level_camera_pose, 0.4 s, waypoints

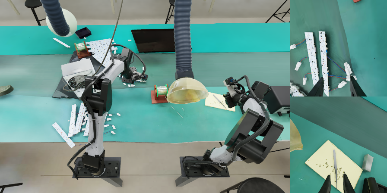R 436 718 494, -10 66 74, 90 -26 35, 17. L -83 773 650, 24 93 28, -22 33 -92, 38. Camera 842, -1 83 56, 100 1 0
R609680374490566574590474535017 L479693412524593528478533408038

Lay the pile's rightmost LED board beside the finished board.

R609680374490566574590474535018 L481687411523591533479538410038
